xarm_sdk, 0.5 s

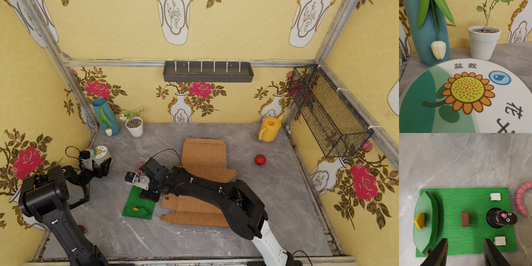R 277 192 91, 15 59 -79, 98 -18 5, 38. L 463 442 58, 94 -28 -17, -29 -96 1, 73. Camera -68 -16 845, 66 -2 -75, -2 -100 1
right.set_servo_cartesian([277.2, 192.3, 91.1, 176.2, -37.3, 81.8])
right.set_gripper_position(364)
left.set_servo_cartesian([462.6, 441.8, 57.6, 176.1, -80.5, -12.7])
left.set_gripper_position(701)

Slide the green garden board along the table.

right.set_servo_cartesian([273.6, 196.1, 74.6, 179.3, -36.2, 82.1])
right.set_gripper_position(358)
left.set_servo_cartesian([465.5, 445.4, 47.6, 185.9, -81.8, -23.1])
left.set_gripper_position(310)
